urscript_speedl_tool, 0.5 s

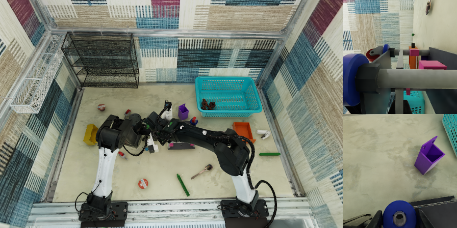R -4 854 547, 8 66 75, 100 -1 -10, 40. L 7 900 508, 98 0 -17, 1 100 4, 6. Camera 982, 1 82 57, 100 -1 0

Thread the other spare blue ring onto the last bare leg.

speedl(in_tool([-0.002, 0.002, -0.004, 0.00, 0.02, 0.00]), a=5) # right
rq_move(121) # right
speedl(in_tool([0.004, -0.001, 0.003, 0.01, 0.03, 0.02]), a=5) # left
rq_move(255) # left
